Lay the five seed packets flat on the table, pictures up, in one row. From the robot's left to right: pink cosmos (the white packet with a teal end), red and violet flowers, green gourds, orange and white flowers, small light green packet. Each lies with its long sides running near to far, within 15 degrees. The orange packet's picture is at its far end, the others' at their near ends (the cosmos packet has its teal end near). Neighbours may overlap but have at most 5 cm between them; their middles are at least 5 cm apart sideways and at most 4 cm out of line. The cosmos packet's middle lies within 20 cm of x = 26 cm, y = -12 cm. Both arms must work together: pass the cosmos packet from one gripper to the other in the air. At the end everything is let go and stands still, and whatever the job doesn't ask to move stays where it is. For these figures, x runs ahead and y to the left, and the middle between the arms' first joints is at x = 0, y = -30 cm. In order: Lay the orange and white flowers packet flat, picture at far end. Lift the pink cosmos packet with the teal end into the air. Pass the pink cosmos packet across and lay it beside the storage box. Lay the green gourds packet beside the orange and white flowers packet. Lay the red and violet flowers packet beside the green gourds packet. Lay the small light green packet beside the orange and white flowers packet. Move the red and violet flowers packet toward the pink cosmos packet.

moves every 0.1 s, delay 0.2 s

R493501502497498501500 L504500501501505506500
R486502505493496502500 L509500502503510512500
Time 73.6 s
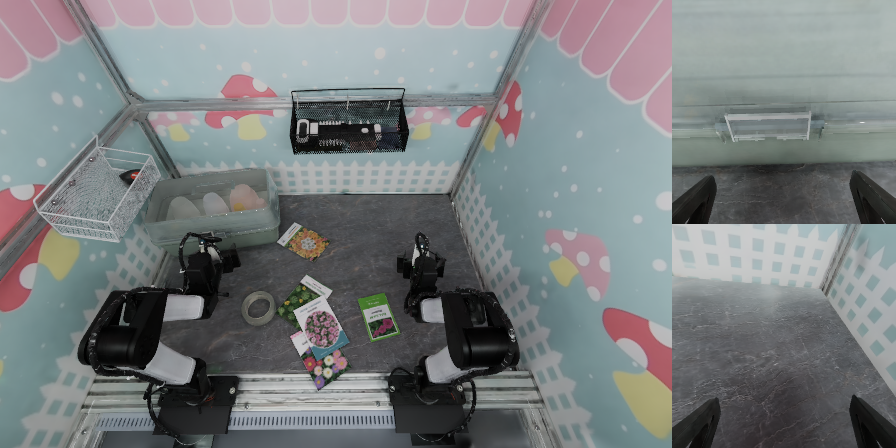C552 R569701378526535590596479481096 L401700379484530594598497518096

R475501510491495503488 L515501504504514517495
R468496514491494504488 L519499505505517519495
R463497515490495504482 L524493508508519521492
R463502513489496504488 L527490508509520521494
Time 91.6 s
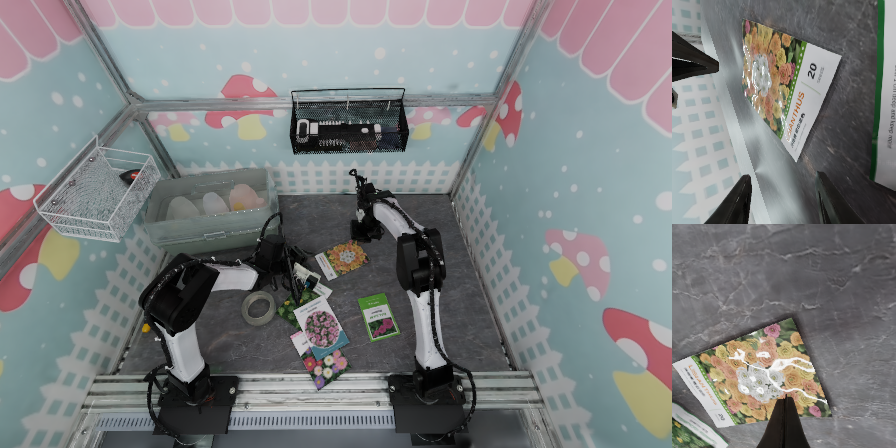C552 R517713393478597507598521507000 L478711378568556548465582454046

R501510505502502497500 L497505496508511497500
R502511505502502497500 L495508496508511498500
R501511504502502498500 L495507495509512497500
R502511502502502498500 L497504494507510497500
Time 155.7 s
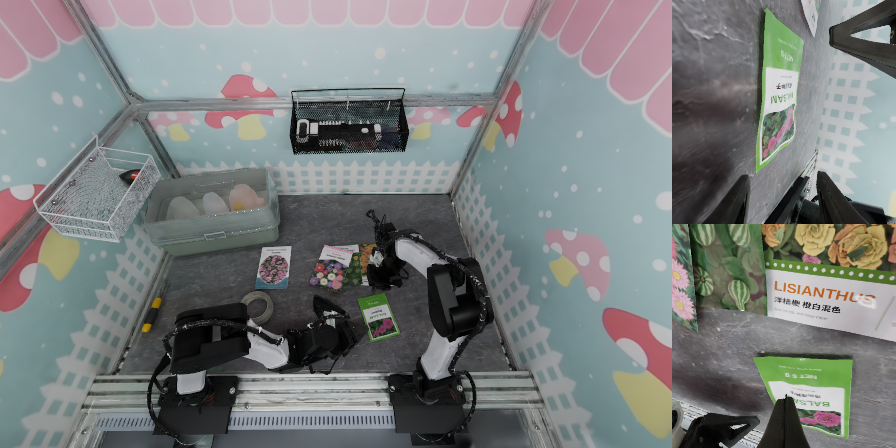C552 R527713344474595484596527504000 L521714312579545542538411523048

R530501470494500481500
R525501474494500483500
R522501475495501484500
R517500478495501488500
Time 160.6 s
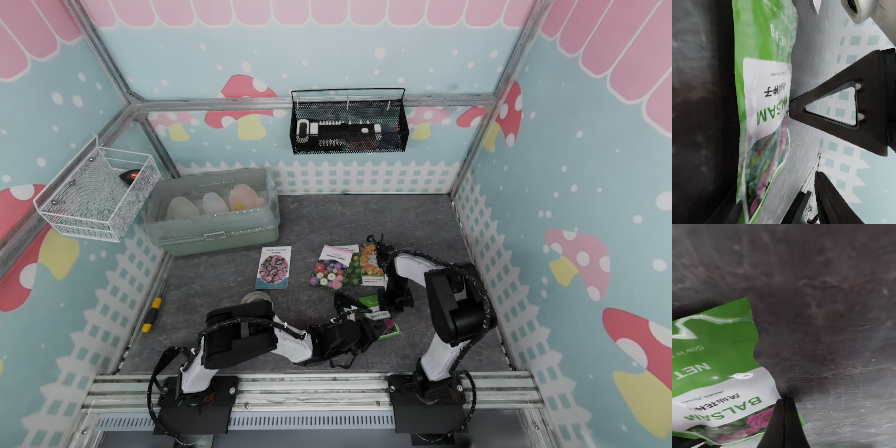C552 R542725329502597475600499504000 L535719314580546538540411522043

R497498506 L508486517501496496469
R498490506 L509479517502496494479
R503478507501501503500 L508475517502496494492
R505467507501501504500 L499484515500495499500
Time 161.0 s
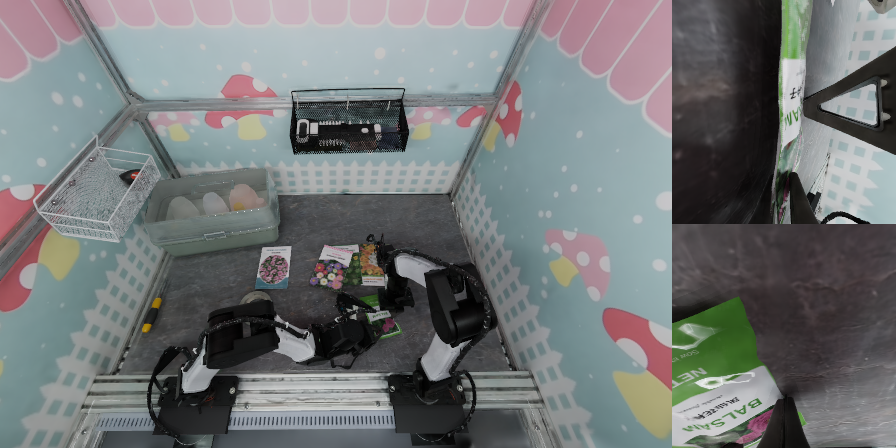C552 R542724330504597476600497505000 L537720314580548536543412522006

R505466507501500504500 L499484514500496499500
R503458505501500503500 L497480511500496498500
R501454500 L495476510500496498498
R500459498 L495474510500496497498
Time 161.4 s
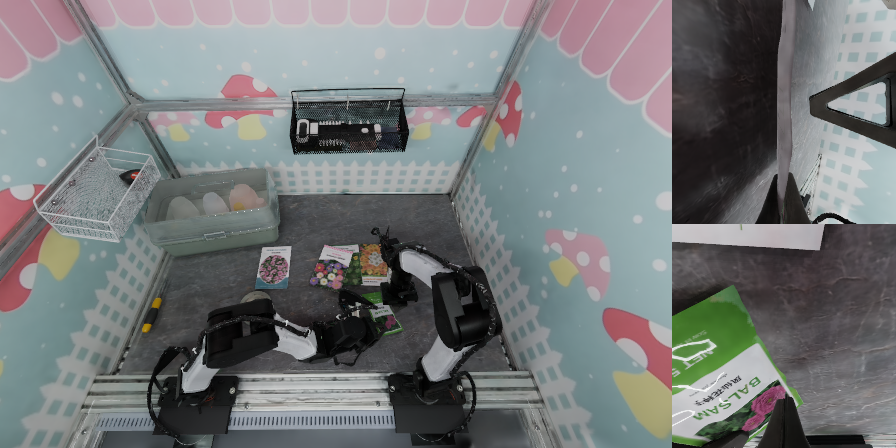C552 R544718332503597478600498503000 L538718315580547537542412522003

R500455498 L493468509500496497498
R501453495 L492466509500496497498
R501457496 L491468509500496497498
R506459497506502503500 L490473523501498498498
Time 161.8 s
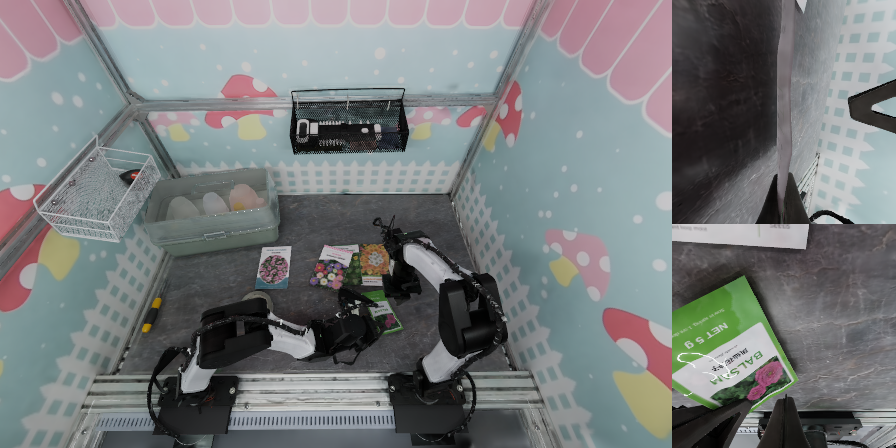C552 R544707333502597477600498504000 L537714315580548537542412522003

R511461497511504504500 L488479538501501500498
R511468498511504504500 L490483537
R510468499512504503500 L497480538502503500498
R510470500512504503500 L508474536503506498498
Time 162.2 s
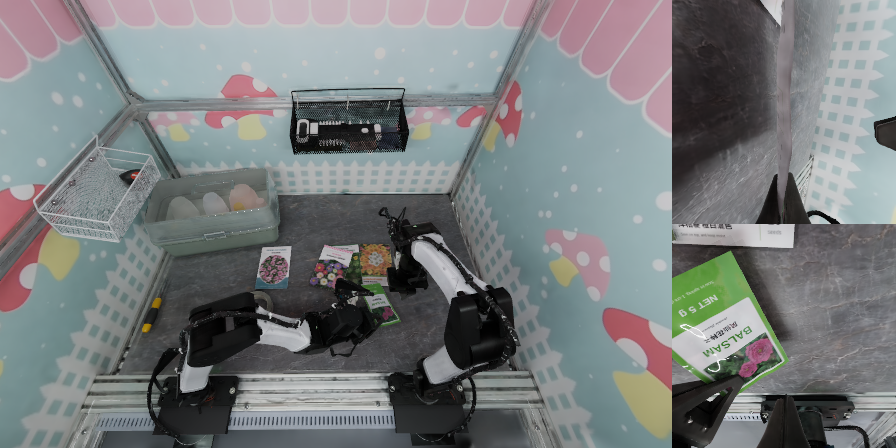C552 R545696333500599484600500501000 L534711322579549538543413523003

R511468501514505503500 L512472539504508497498
R512466501517505504500 L514480544504507499498
R511466501518505504500 L513494544502507502498
R510468500517504504500 L515503539501508504498
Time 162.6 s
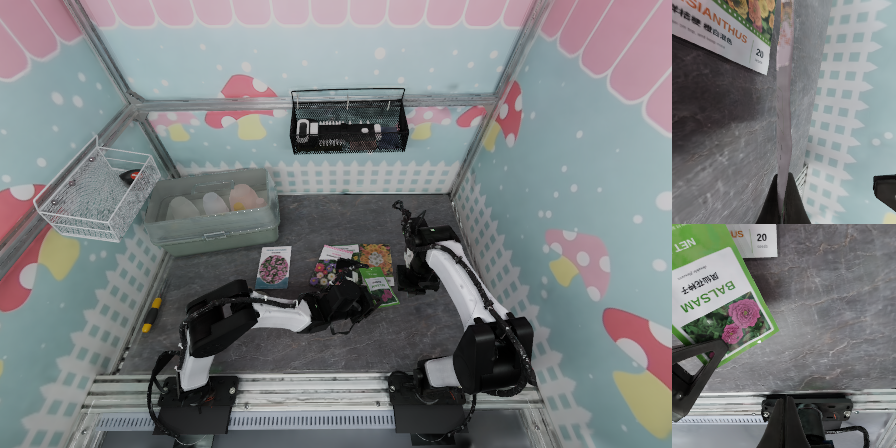C552 R549689332498600495600502495000 L536704334581547536542412519003

R506477501512502503500 L518506535501508504498
R501485503507500503500 L521504535501508503498
R498490505504499502500 L524503535502508503498
R498492506504499502500 L526505533502507503498
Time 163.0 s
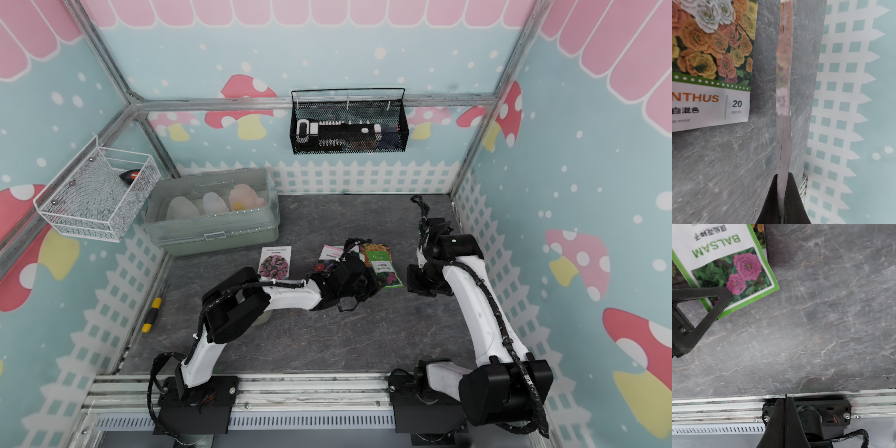C552 R552682331497600509599504490000 L541705348581548533546412515003

R498492506504499502500 L528507530501507503498
R498492506504499502500 L528510527501507504498
R499492506503499502500 L527512521501506504498
R499494504503500502500 L522513516500506504498
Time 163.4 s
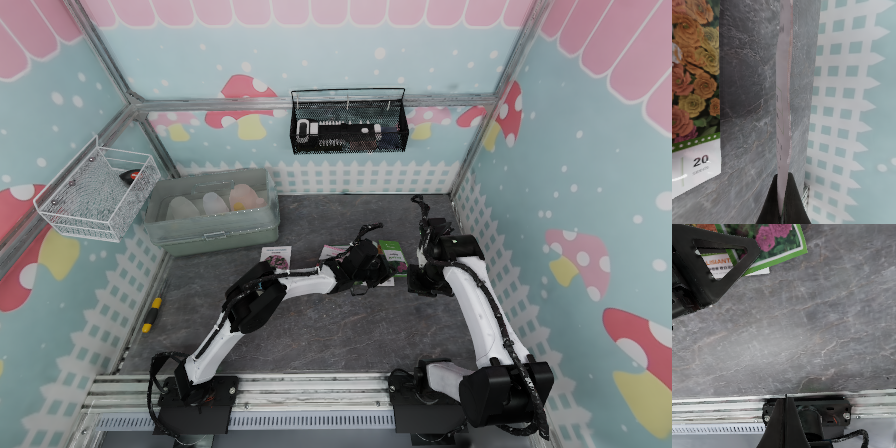C552 R552681331496599509599505490000 L552706358583548528547413510003

R500497502 L518512512500505504498
L513510509500504504498
L505511506500502503498
L500512504
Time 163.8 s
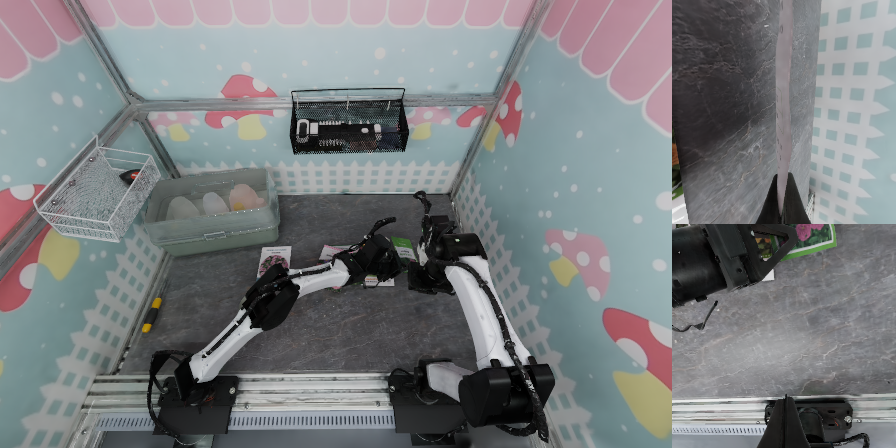C552 R552679332495599512599507491000 L561710363583550524550414506003

L498511503
L499511504
L499509505
L499509505
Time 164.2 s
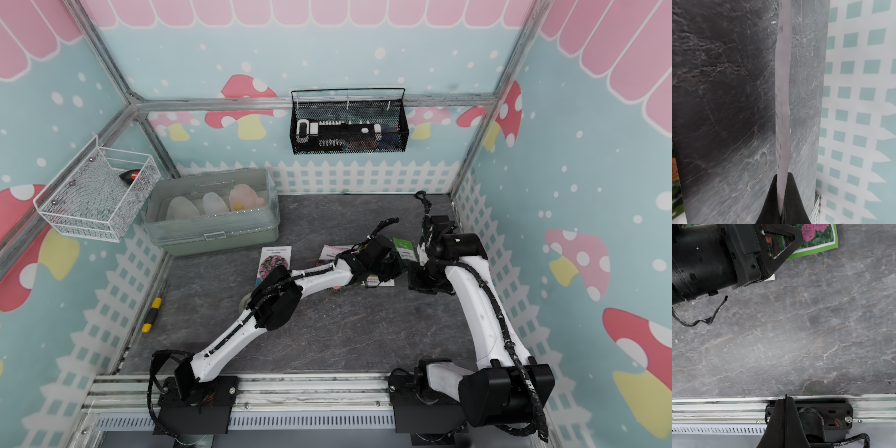C552 R552679332494599512599507491000 L562713363582552523553415506003

L499509505
L500508505
L500506505
L500505505
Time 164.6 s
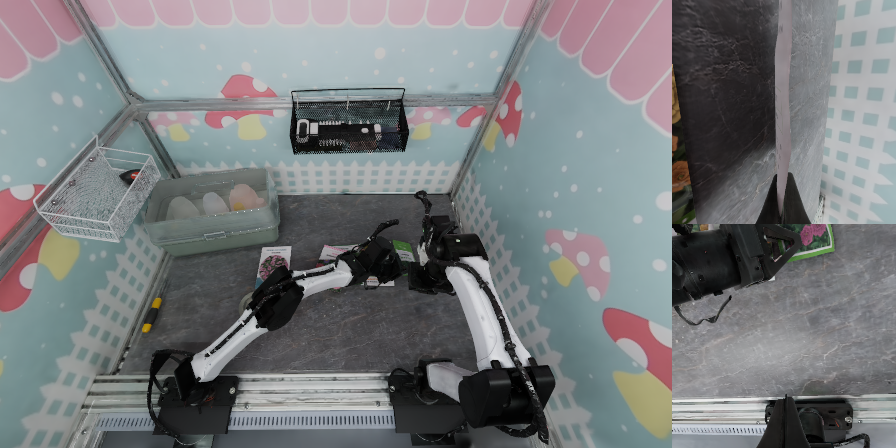C552 R552679332494599512599507491000 L562715363582553522553416506003

L499504505
L499503505
L499503504
L499503504
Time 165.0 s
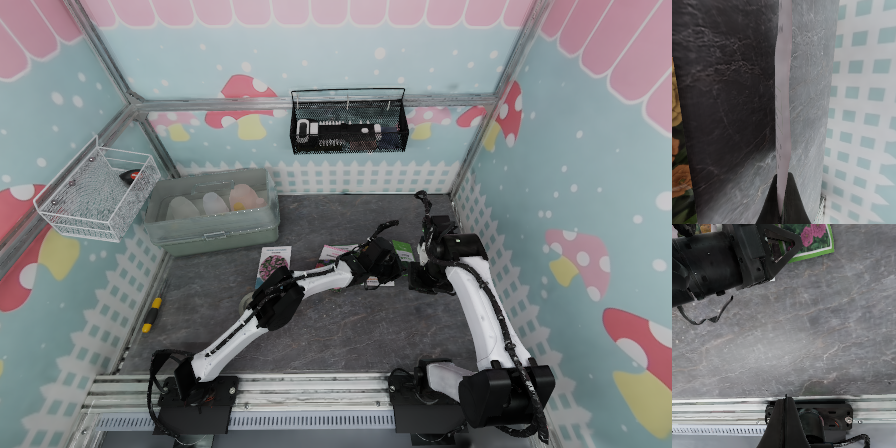C552 R552679332494599513599507491000 L562716363582553522553416506003

L499503504
L499503504
L498502504
L498502503
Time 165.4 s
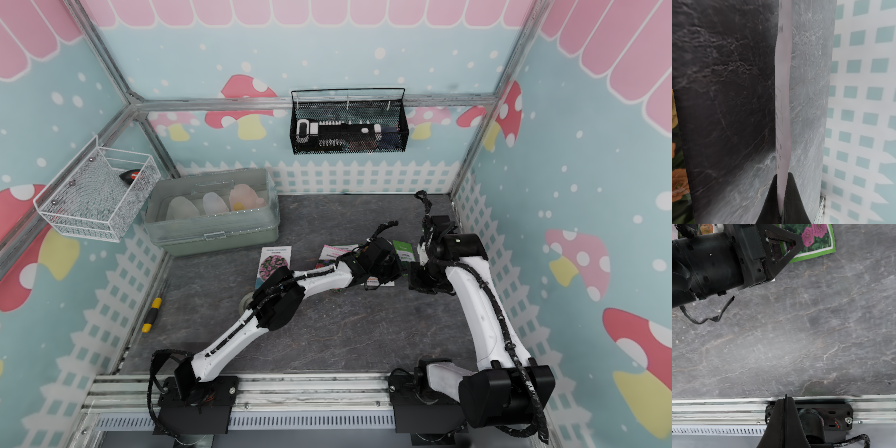C552 R552679332494599513599507491000 L562716363583552523552415505003

L498502502
L498502501
L499502500
L499502500
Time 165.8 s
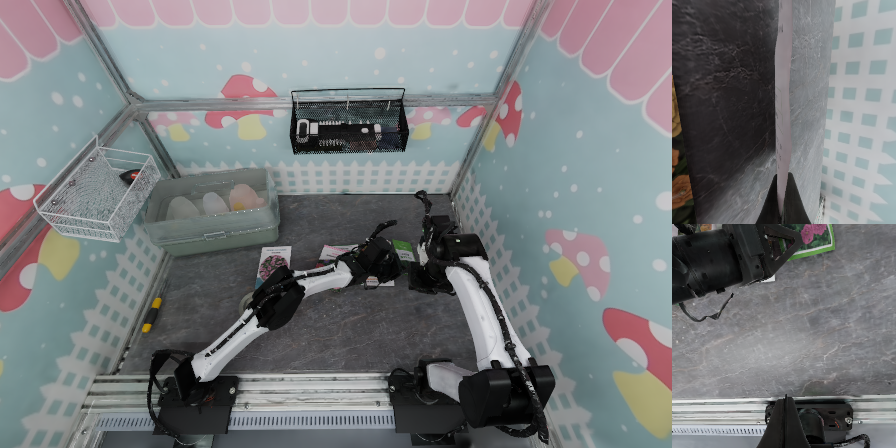C552 R552679332494599513599507491000 L562716364583551523551414505003

L499502500
L499502500
hold
L499502500
L499502500
L499502499
L499502500
L500502496496507501498
L502503493492513501498
L500500493492512501514
L498497492494509501514
L492492490496506501523
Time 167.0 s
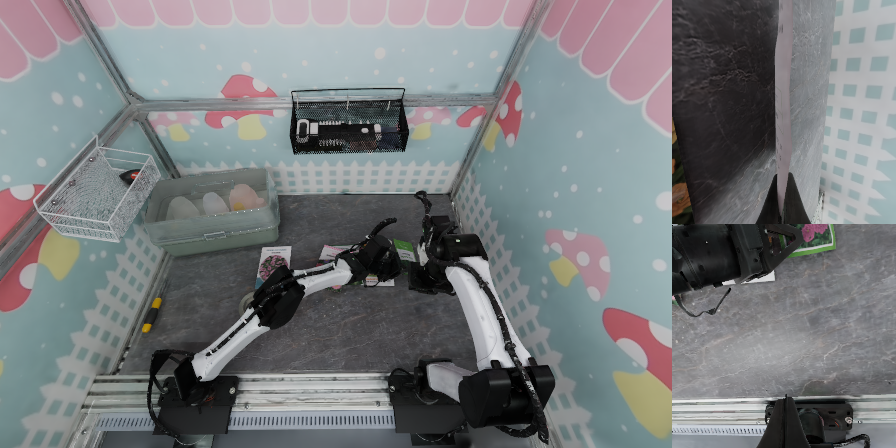C552 R552679332494599512599507491000 L562716365584552518552414505004

L491482491499505498513
L483477493500503497507
L476470496501502497500
L472469499502501496500
